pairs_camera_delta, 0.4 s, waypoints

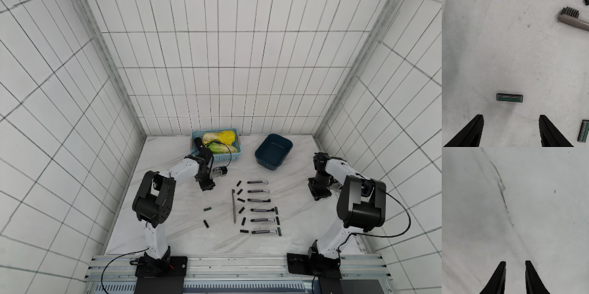R 463 243 895, 15 74 66, 5 66 -75, 22. L -60 187 945, 22 51 83, 33 76 -56, 57. Camera 892, -1 -65 -76

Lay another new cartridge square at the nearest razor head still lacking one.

R: position x=+0 y=+0 z=+0 rotation rx=-0.1 ry=+0.0 rz=+0.1 grip=-1 | L: position x=-13 y=-5 z=-3 rotation rx=+1.6 ry=+1.3 rz=-1.2 grip=+1
